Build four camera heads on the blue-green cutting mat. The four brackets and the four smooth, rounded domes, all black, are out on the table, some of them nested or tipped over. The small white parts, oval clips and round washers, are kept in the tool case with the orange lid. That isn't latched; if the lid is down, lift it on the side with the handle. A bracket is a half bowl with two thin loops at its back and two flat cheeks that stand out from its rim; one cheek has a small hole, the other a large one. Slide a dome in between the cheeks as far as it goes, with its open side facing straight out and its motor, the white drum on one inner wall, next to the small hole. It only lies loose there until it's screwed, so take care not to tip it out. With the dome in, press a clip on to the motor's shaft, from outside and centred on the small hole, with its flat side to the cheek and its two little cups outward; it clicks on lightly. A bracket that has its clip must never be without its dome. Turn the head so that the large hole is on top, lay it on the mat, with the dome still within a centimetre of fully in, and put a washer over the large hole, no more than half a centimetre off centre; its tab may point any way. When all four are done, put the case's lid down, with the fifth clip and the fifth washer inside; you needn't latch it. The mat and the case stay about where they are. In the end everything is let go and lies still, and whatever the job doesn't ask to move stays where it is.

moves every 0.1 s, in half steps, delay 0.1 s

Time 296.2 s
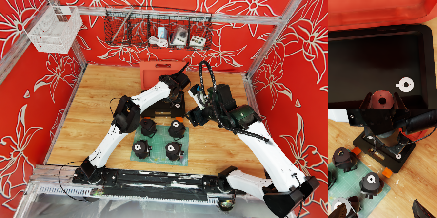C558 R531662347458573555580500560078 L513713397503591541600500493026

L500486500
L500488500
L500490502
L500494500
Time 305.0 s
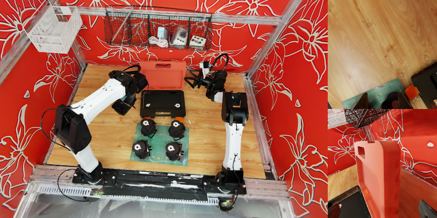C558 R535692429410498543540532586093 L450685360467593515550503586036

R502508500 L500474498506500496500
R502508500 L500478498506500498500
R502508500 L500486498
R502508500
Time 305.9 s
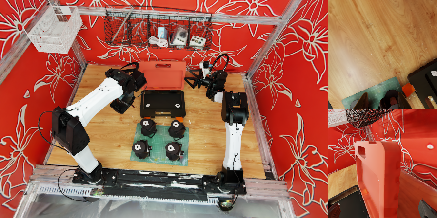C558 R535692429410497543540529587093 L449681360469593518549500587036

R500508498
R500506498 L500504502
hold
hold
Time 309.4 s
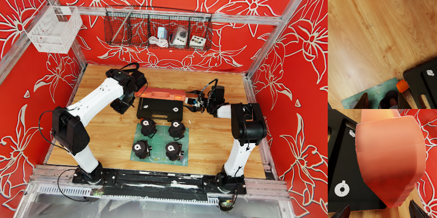C558 R530705392418535546515436575069 L449682360468593518549500587036

R487500483543486484500
R487492491543484486500
R485498491541484488500
R485510489531486488500
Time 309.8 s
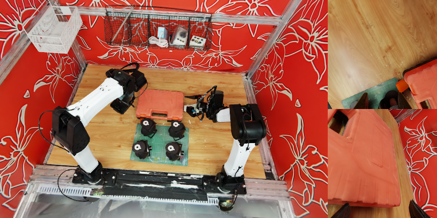C558 R530708388419535547505424565069 L449682360468593518549500587036

R483518487524486491500
R485510487518488493500
R489500491514488495500
R500492492512490499500
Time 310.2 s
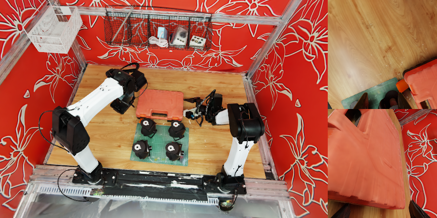C558 R530712386419535546498418558069 L449682360468593518549500587036

R510490493508492502500
R518490493504492502500
R524490491502492502500
R527488482500490504500
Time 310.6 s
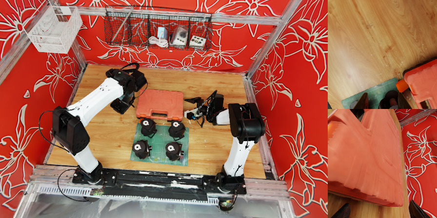C558 R532713386419535547495416555069 L449682360468593518549500587036

R527484476500488504500
R534472466498490506500
R540462458496492506500
R531436452496492506500
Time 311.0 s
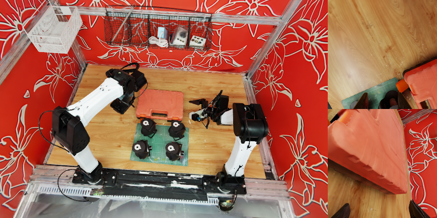C558 R539714384419537546495418557069 L449682360468593518549500587036

R519418449496492506500
R501402446498490506500
R489394443498488506500
R485398447498488506500
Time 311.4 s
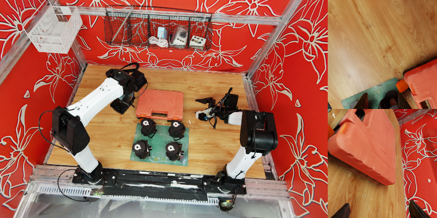C558 R544703380419537547495417556069 L449682360468593518549500587036

R485400451498488508500
R488408461498490508500
R488412469500490506500
R491426474502492506500
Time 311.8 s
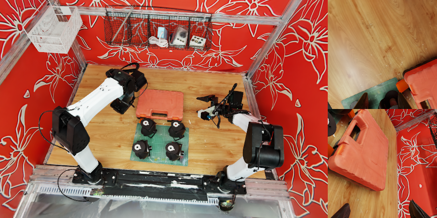C558 R543691374418536544494417556069 L449682360468593518549500587036

R491436478504492506500
R491450482502494506500
R493456486504494506500
R493458490506494506500
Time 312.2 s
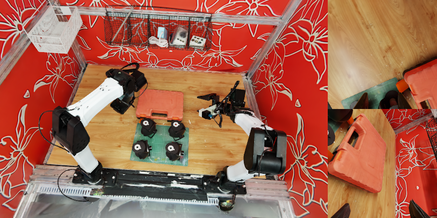C558 R543686372418537543493418557069 L449682360468593518549500587036

R494460492506494506500
R494460494506494506500
R494460494508494506500
R494464494508494506500
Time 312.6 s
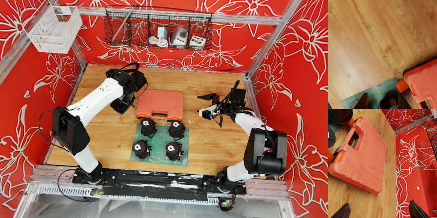C558 R543685372417536543493418557069 L449682360468593518549500587036

R496478494504496504500
R498492498
hold
hold
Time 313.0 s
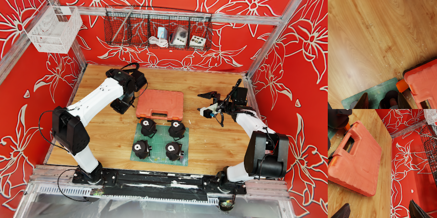C558 R542681371415533542494416554069 L449682360468593518549500587036

hold
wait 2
L522508505494520494500
L545516512487540491500
L577530520481564487504
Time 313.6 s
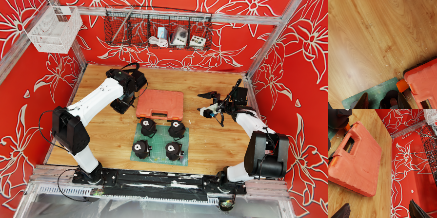C558 R542681371415533542494416554069 L450682360469593518552501585036

L604538528477578485500
L622538535477588481510
L628534539477590479508
L626532537477592477512
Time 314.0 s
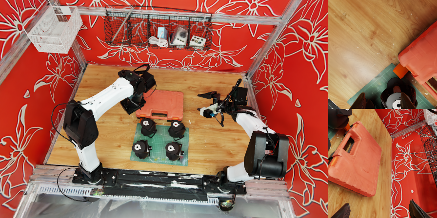C558 R542680371415533542494416554069 L463690363478597514578509562044

L624532535477592477508
L622532535477588477510
L622532537479584477506
L610530538485568479505
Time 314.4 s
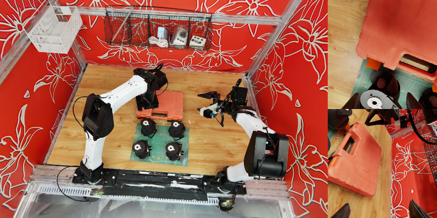C558 R542680371415533542494416554069 L481698370491599508597507523058

L594528533489556483500
L559528517491538488500
L536526506493526490500
L516522497496514494500
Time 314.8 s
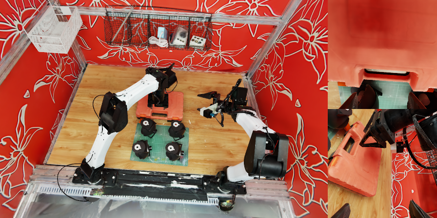C558 R542681371415533542494416554069 L494704375498600504600502498061

L512518497498508494500
L510516499498506494500
L512508501500506494500
L514502503500504492500
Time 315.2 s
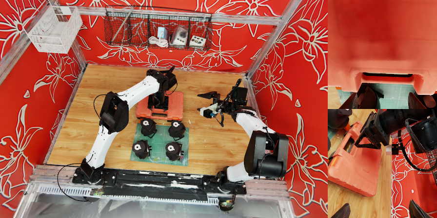C558 R542681371415533542494416554069 L494707374497600502600503495061

L512502503500504494500
L512500501500504494500
L510500501500504494500
L510502501500502494500
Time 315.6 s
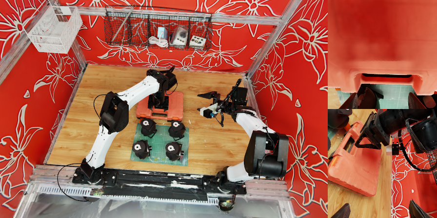C558 R542681371416533542494416554069 L494707375498600502600502494061

L510500501
L506500500
L504500500
hold
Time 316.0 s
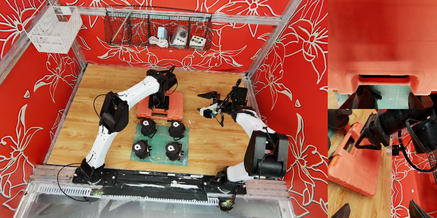C558 R542681371416534542494416554069 L495708375500600502600500493061

hold
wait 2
L504506504502500498500
L508514508
L508528508
